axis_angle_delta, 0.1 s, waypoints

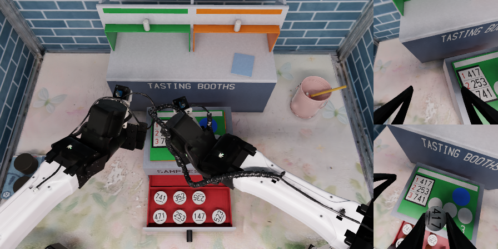R 302 3 198, 59 22 -78, 37 -93 2, 36. L 350 162 190, 71 -11 -70, -21 -97 -7, 89. Camera 2 -4 867, 45 1 -89, 1 -100 -1

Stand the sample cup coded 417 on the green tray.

right position: 0.9 0.7 0.8; rotation: 0.94 -0.34 0.10 1.6; gripper: 3.0
left rotation: 0.58 0.20 -0.79 0.8; gripper: 9.0
